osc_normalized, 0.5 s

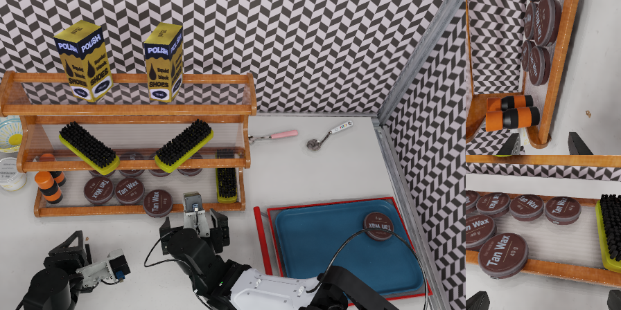R 375 -2 95, 88 16 -45, 17 -98 -1, 93. L 333 227 75, 93 -5 -36, -36 -16 -92, 39. Camera 9 -3 895, 55 -11 -83, -6 -99 9

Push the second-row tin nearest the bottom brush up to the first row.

[-0.164, -0.393, 0.087, -0.001, 0.070, -0.193, -1.00, 0.024, -0.409, -0.046, 0.005, 0.002, 0.027, 0.14]
